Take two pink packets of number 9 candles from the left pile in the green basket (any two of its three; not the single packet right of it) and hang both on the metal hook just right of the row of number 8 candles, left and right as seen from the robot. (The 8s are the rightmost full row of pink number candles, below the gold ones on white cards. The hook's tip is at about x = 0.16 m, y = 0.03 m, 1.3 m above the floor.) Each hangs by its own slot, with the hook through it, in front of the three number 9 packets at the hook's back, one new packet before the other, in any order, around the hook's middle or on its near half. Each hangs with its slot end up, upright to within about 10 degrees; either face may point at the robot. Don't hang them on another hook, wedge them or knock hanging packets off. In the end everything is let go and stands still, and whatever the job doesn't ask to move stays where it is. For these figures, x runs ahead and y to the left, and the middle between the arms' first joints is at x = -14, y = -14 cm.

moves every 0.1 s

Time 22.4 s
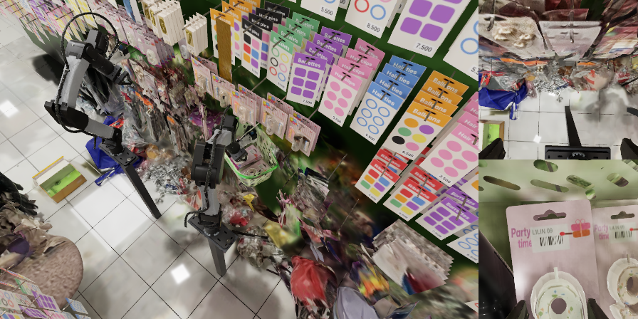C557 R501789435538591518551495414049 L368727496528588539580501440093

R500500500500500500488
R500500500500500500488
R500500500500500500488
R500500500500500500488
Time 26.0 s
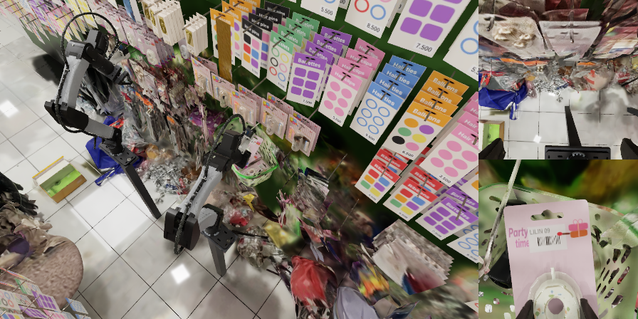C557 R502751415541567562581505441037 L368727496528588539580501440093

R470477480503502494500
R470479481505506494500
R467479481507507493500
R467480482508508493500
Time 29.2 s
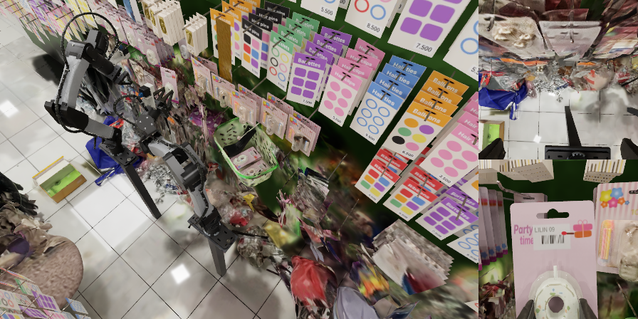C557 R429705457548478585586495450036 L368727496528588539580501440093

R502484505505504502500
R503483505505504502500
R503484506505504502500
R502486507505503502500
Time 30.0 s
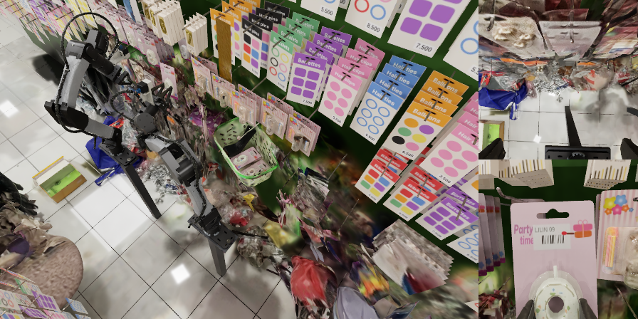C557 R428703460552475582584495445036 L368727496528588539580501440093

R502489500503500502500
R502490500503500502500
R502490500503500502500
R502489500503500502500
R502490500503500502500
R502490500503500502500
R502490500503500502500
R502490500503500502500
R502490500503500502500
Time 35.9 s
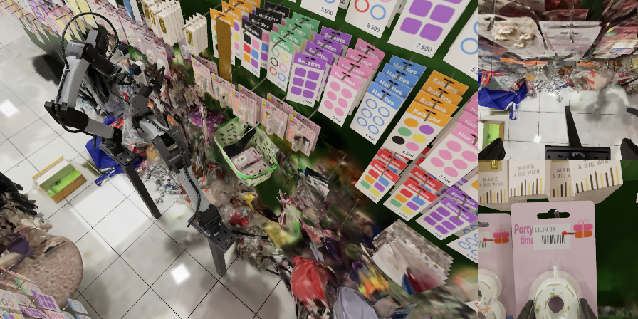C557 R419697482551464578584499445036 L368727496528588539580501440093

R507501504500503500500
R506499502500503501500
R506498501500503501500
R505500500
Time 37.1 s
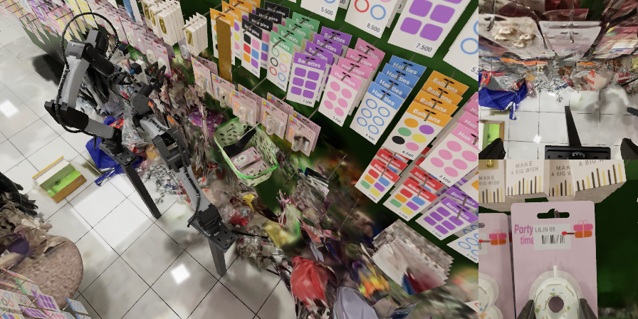C557 R420697483552463577583500444036 L368727496528588539580501440093

R505502500
R504502500
R503502500
R501502499
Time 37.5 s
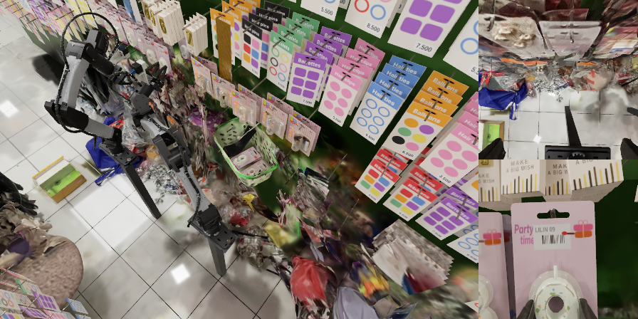C557 R421697483553464577582500443036 L368727496528588539580501440093

hold
hold
hold
hold
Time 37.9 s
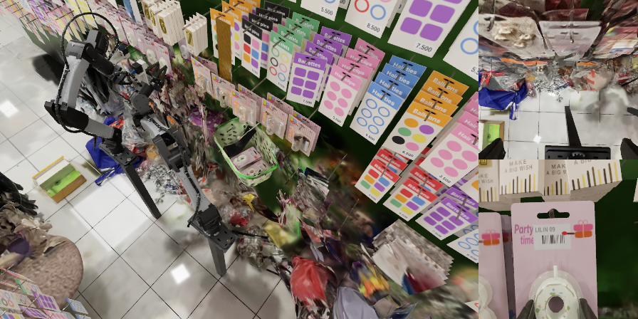C557 R421697483553464576582500443036 L368727496528588539580501440093

hold
R501501501
R501501503500501499500
R501501504
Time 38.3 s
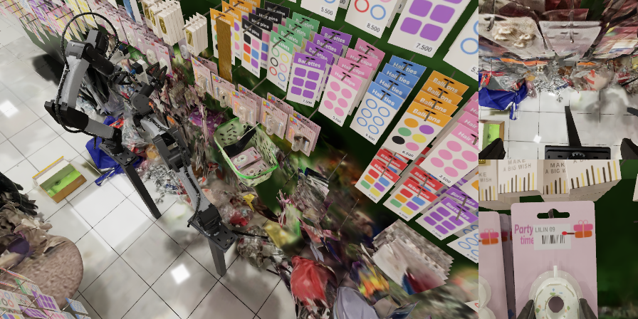C557 R421697483554464576582500442036 L368727496528588539580501440093

R502501505
R503498504
R502495503
R502495504
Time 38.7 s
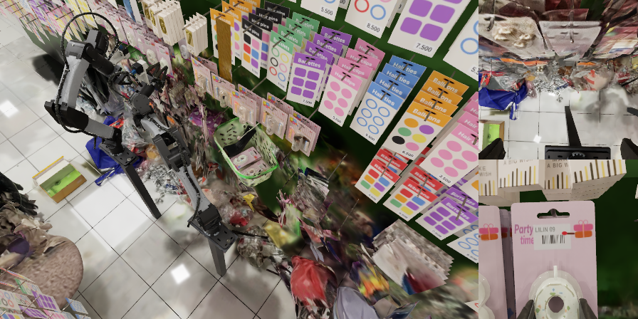C557 R421698484554464576581500442036 L368727496528588539580501440093

R502496505501501500500
R502497506
R503498507
R504498507
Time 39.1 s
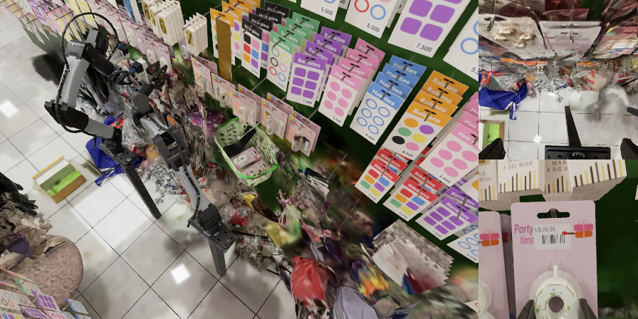C557 R421697485555463575581502442036 L368727496528588539580501440093

R505499508499502499500
R508500510
R510501511499502498500
R508502509
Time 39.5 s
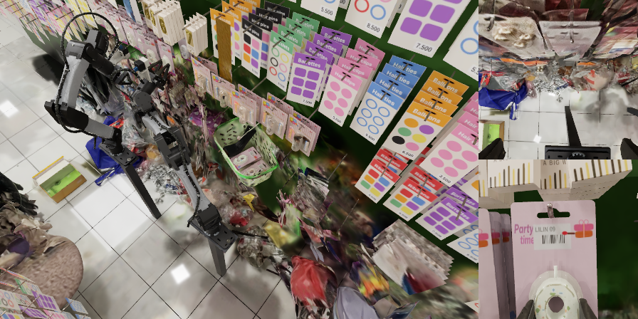C557 R424697487557464574580501439036 L368727496528588539580501440093

R504502508
R502501508501499498500
R502501508
R502500509
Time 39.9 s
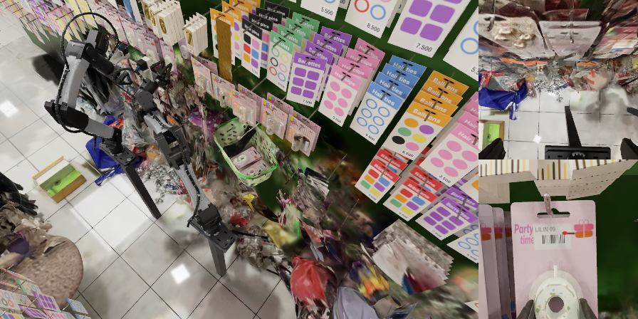C557 R426698489557463573579500439036 L368727496528588539580501440093

R503500509502499498500
R502500509
R503500510
R503500510502499499500
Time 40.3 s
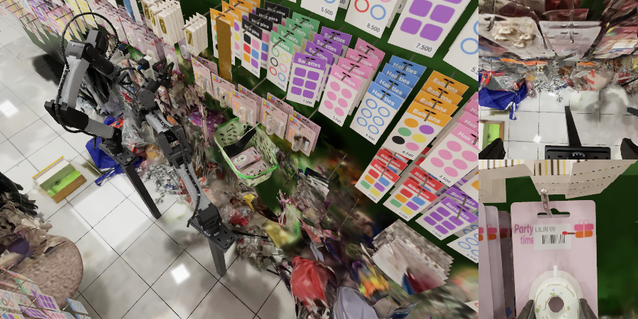C557 R427698490557462573578500438036 L368727496528588539580501440093

R502500509
R502500510502499498500
R502500510
R502500510
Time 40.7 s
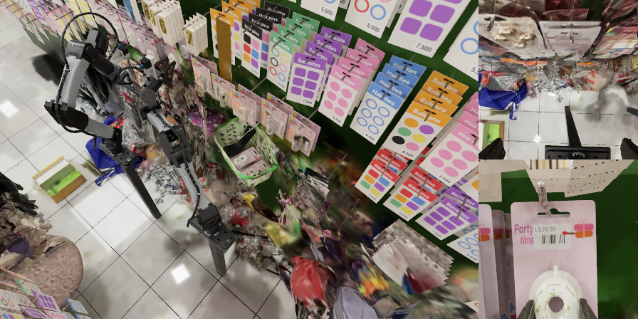C557 R429698492558461571578500437036 L368727496528588539580501440093

R503500510
R502500510
R501500510
R500500508
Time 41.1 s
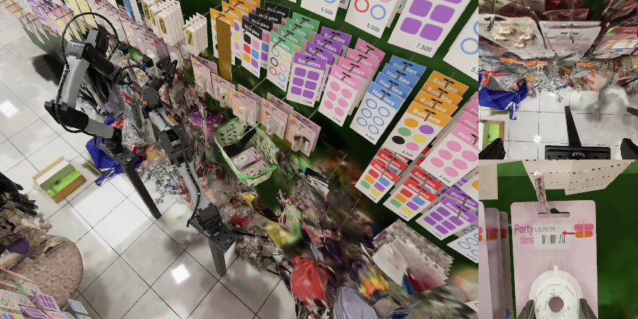C557 R430698494558460571578500437036 L368727496528588539580501440093

R498500506
R497500505
R497500504
R497500504
R497501504
R497501504
R497500504
R497500504
R497500504
R497500504
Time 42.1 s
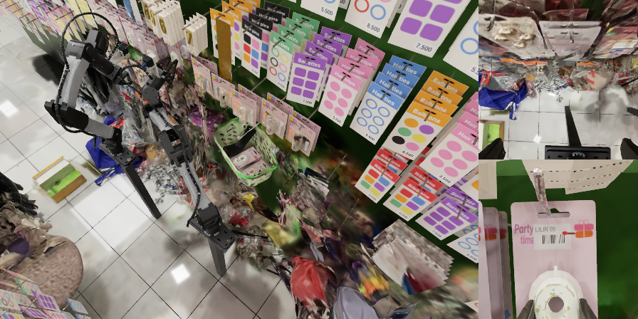C557 R430698495558460571578500437036 L368727496528588539580501440093

R497501504
R498500504
R498500503
R498500503
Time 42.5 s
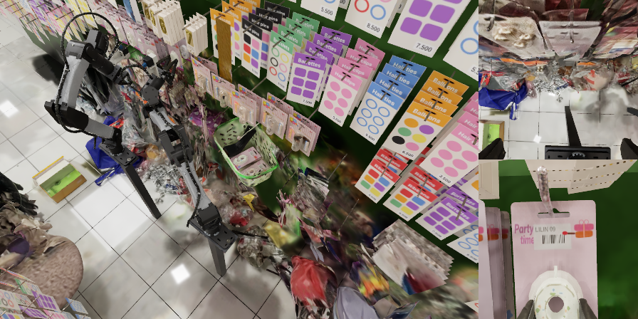C557 R430698495557460572578500438036 L368727496528588539580501440093

R498501502
R498500502
R499500501
R499501502
R499501502
R498500501
R499500501
hold
R499500501
R499500501
R499500501501500499519
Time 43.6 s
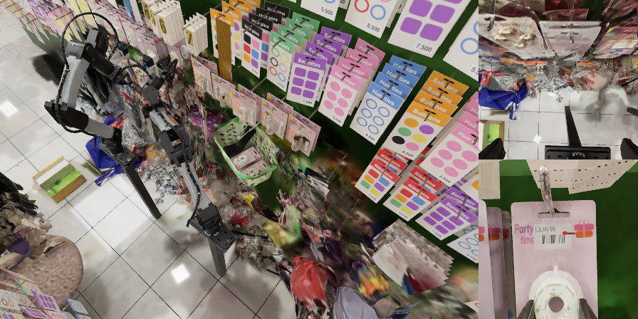C557 R430698495557460572578500438039 L368727496528588539580501440093

R499500501501500499519
R499500501501500499512
hold
R501496498
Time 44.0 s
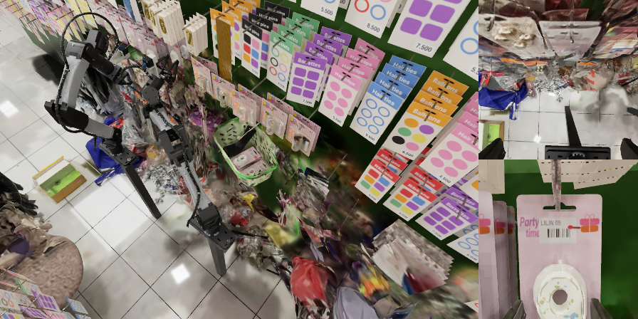C557 R429699496556460572579499438053 L368727496528588539580501440093

R501496498
R500496496
R498497494
R493498485501500501500
R487499477500499501500
R485501468498497502500
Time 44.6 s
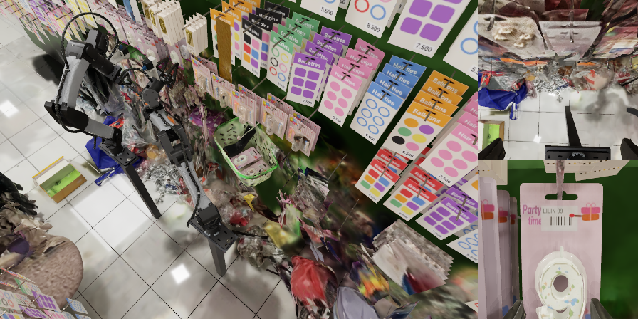C557 R428704495555461574579496439053 L368727496528588539580501440093

R484492456498495504500
R492481444498492508500
R501475439498491512500
R507476452500494512500
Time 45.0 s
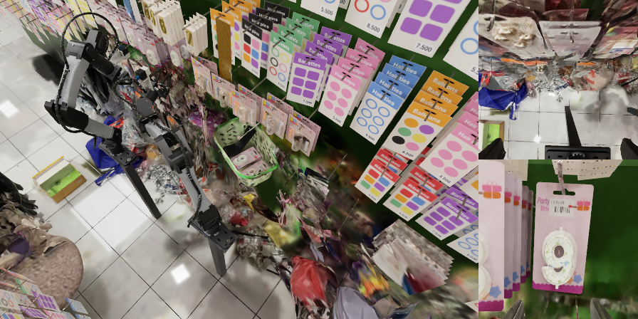C557 R423704482548467581584492447053 L368727496528588539580501440093

R509485457498494512500
R508500459494493510500
R508510457489492509500
R511505453490492510500
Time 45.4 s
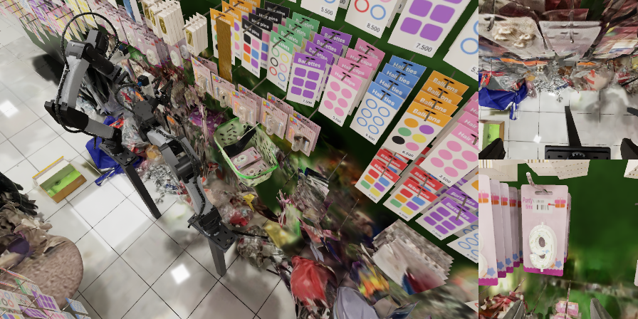C557 R425705470543477587589493454053 L368727496528588539580501440093

R516502452491493512500
R519508452490494511500
R514510466492497508500
R515516468491498507500
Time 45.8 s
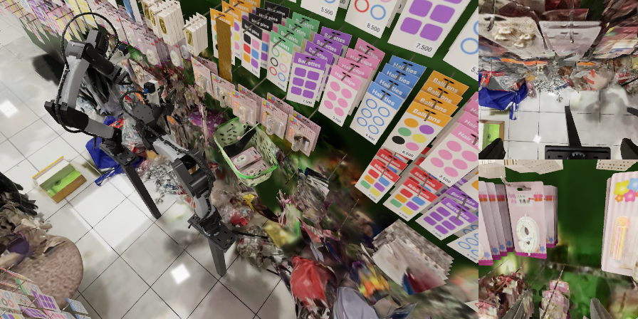C557 R430705458538488592592498461053 L368727496528588539580501440093

R517522468490498506500
R522525461488497506500
R519514467492499506500
R521513468493500507500
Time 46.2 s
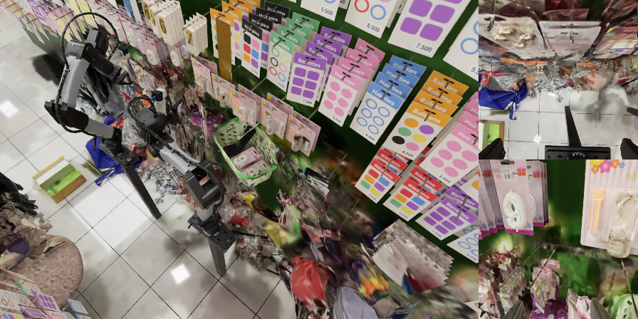C557 R435710449535499593593498464053 L368727496528588539580501440093

R522521469491500506500
R526529465489500505500
R521520471492500505500
R522519472492501505500
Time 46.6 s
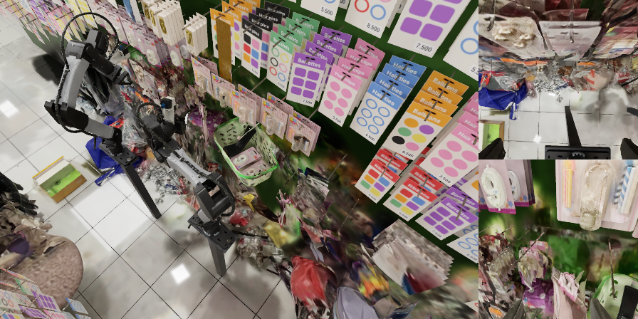C557 R442716441535509593594498465053 L368727496528588539580501440093

R523523472491502505500
R528527468489503505500
R524520473492503504500
R526521474492505505500
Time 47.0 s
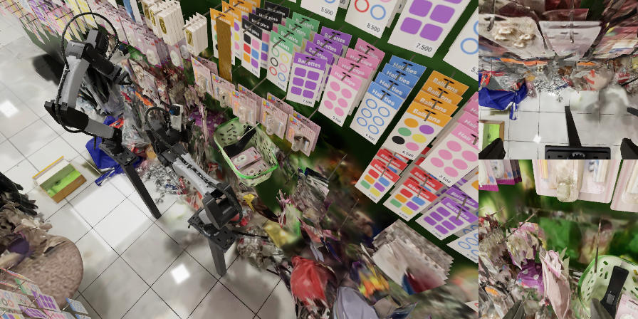C557 R448721434534520592594498465053 L368727496528588539580501440093

R528525473490506505500
R534528469489507505500
R529520474492506504500
R530520474492507505500
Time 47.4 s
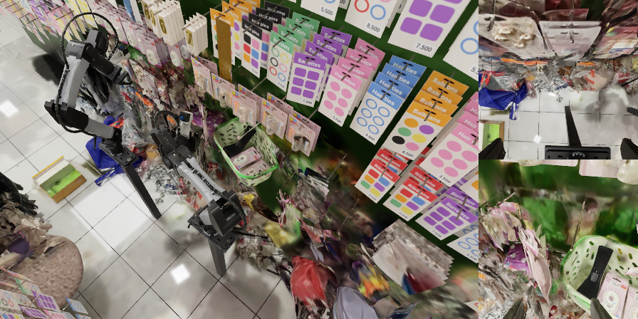C557 R456728427537531588592499461053 L368727496528588539580501440093

R531522475490508505500
R536525472489510506500
R528518476492507505500
R529517476492508506500
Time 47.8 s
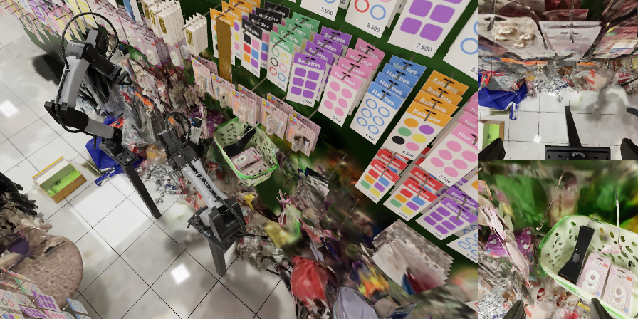C557 R465734421542543580589499454053 L368727496528588539580501440093

R531519476491508506500
R536522475490510507500
R538522475489510507500
R537523476489509508500
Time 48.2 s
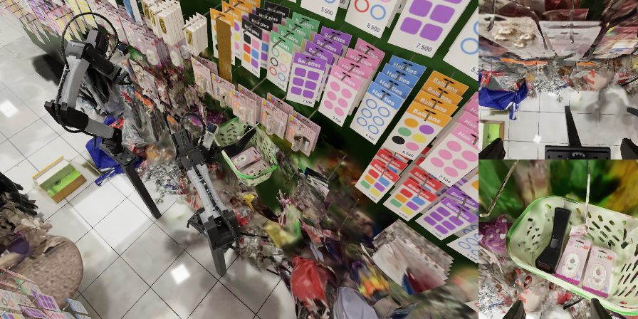C557 R477739415547555569582500443053 L368727496528588539580501440093

R534523479489507508500
R532522483489505508500
R528519488489503507500
R523516492491501506500
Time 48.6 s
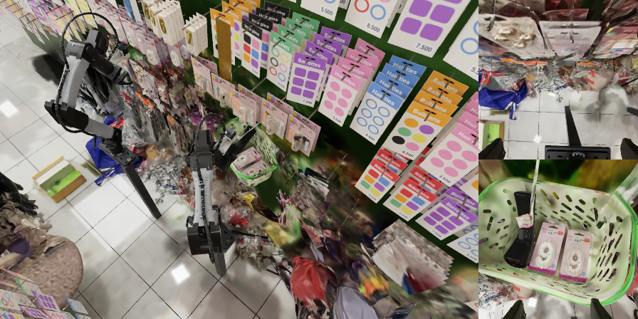C557 R490745409549567556574502433053 L368727496528588539580501440093

R517512495493499504500
R508507499495497502500
R507505501497497501500
R508503503498498501500
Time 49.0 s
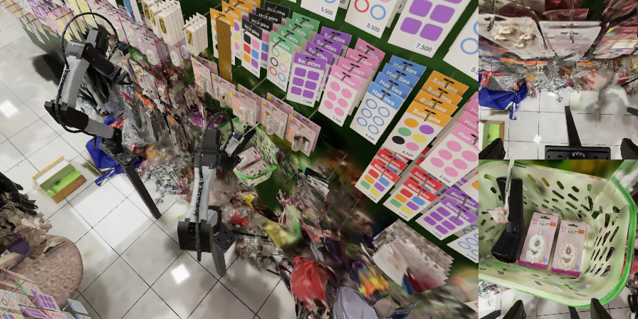C557 R493749408546574550573501432053 L368727496528588539580501440093

R512501502498500500500
R511499503499500500500
R509496504
R509493505502500499500
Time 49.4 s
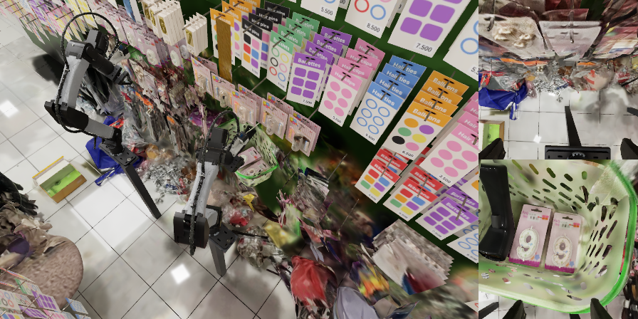C557 R496753408544579544572499430053 L368727496528588539580501440093

R510491505503500498500
R510490506503500498500
R508490505503500497500
R505488505504499496500
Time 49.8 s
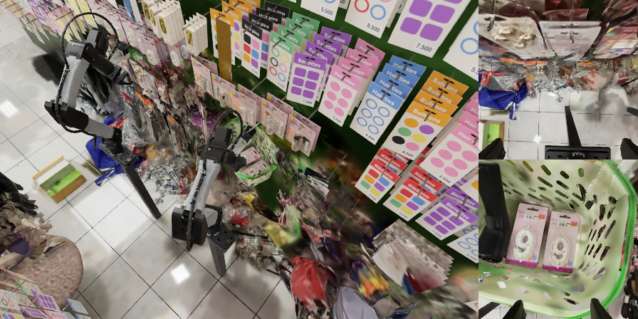C557 R498754408542580542571500429053 L368727496528588539580501440093

R504487505504499496500
R504487504504499495500
R504488504504499495500
R504489503504499495500
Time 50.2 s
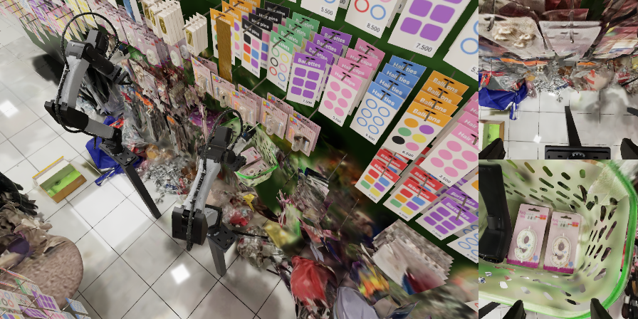C557 R498754408542580542571500429053 L368727496528588539580501440093

R504489503504499495500
R504489503504499495500
R504489503504499495500
R504489503504499495500
R504490503504500496500
R504492502503500497500
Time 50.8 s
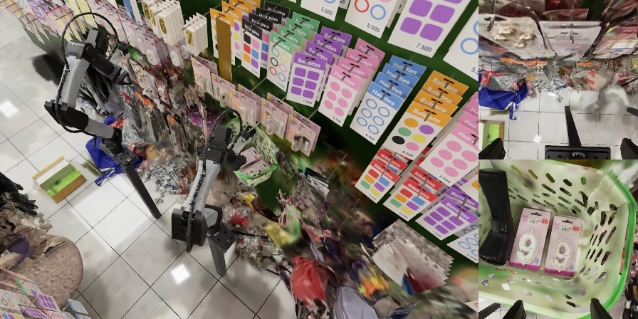C557 R498752409543578545572500430053 L368727496528588539580501440093

R503495501502501498500
R502496500
R502496500
R502496500
R502496500
R502496500
R503496500
R502497500
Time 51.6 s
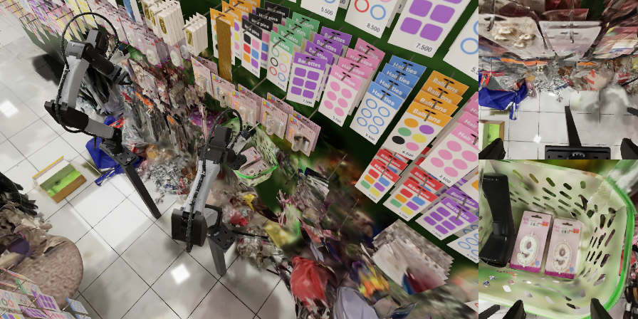C557 R498751409544578545572500430053 L368727496528588539580501440093

R502498500
hold
hold
R511510502501505498500
R521521504501509497500
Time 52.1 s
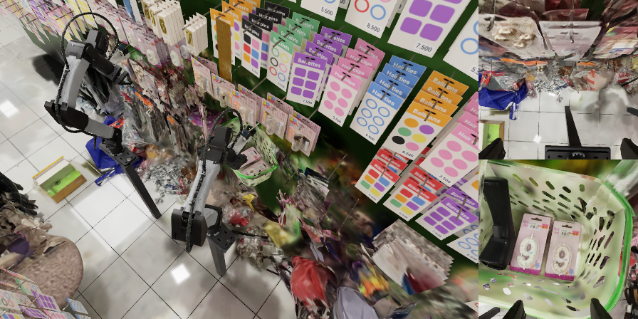C557 R499751410545577546571500430053 L368727496528588539580501440093

R520522504500508498500
R522529506499510498500
R524530510500511496500
R525536512499512495500
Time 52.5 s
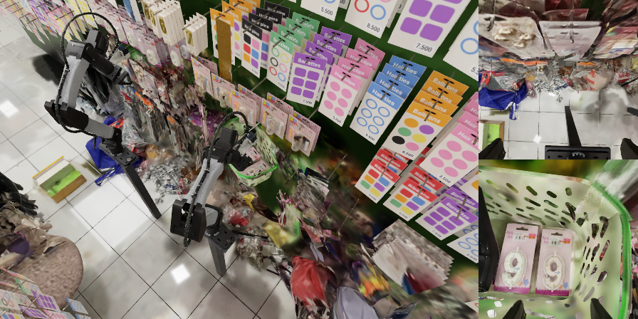C557 R506759412552576540564497423053 L368727496528588539580501440093

R525538514499513494500
R521532516500513494500
R518526516500512494500
R513521515500511495500
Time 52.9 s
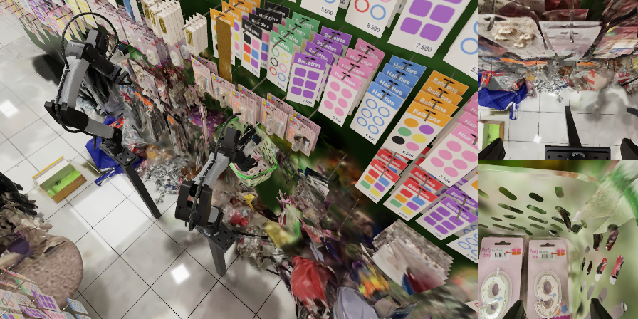C557 R513769417560574532555491417053 L368727496528588539580501440093

R509519514499509496500
R505518513499509497500
R505515513499508497500
R504512515500508497500
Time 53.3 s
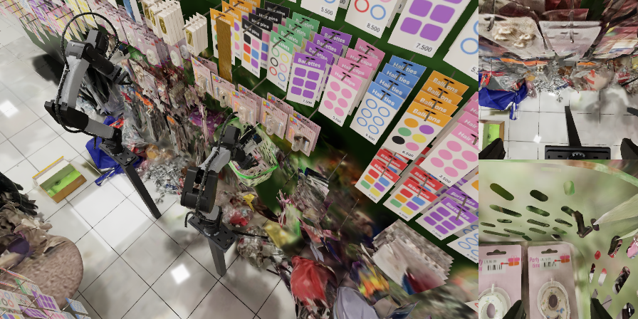C557 R514775422563573526550487414053 L368727496528588539580501440093

R503509516500508498500
R502509516500508499500
R501510514499507499500
R500511511499507500500
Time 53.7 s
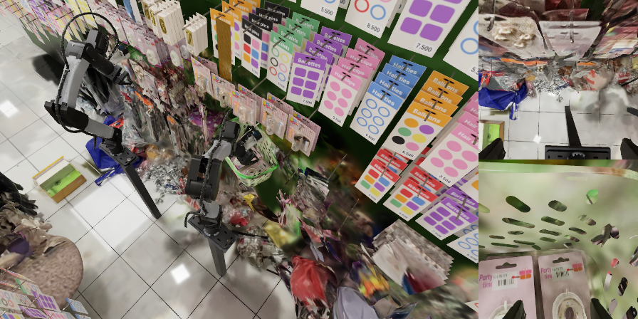C557 R515777428565572522545487412053 L368727496528588539580501440093

R498511509499506501500
R498511509499505501500
R497512508499505502500
R495514507499504503500
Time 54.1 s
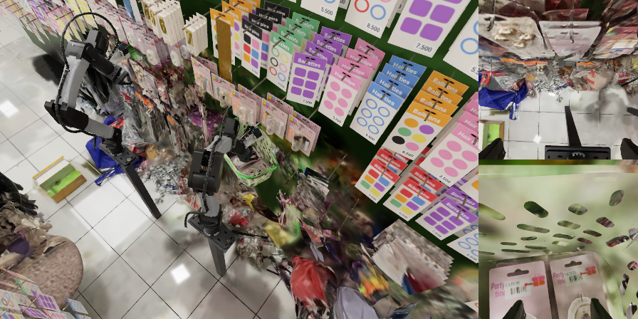C557 R514779433565573521542488410053 L368727496528588539580501440093

R494515507499503504500
R492515507500502505500
R491515507500501506500
R489514506500500507500
